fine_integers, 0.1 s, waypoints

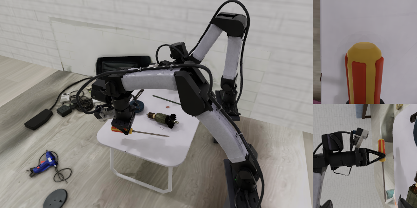R 344 -175 145, 55 83 -9, -8 -6 -100, 67. L 431 84 66, -2 -15 -99, -7 -99 15, 24. Camera 235 687 679, 11 -78 -61, -99 -14 0
34360,-17509,14496,-15984,5112,-4119,6662,43115,8418,6570,29931,-1102,-191,2379

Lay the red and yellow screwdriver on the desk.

34463,-18108,15008,-15934,5206,-4464,6730,43808,9193,5504,31119,-948,-181,0
